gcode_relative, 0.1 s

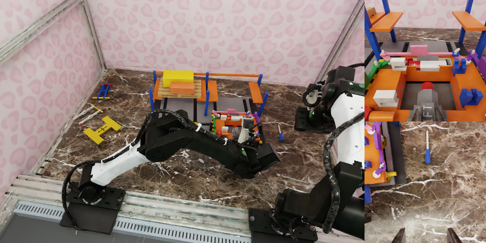R 239 -347 209, 41 -1 -91, -1 -100 1, 42. L 293 -168 83, 97 8 -24, 9 -100 0, 14. Camera -278 -32 746, 67 10 -74, 15 -99 0

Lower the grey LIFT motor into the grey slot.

T1 G91 G1 X0.0 Y0.0 Z0.0 A0.0 B0.0 C0.0 S42.8
T2 G91 G1 X-0.3 Y-0.4 Z-1.9 A0.0 B0.0 C0.0 S0.0
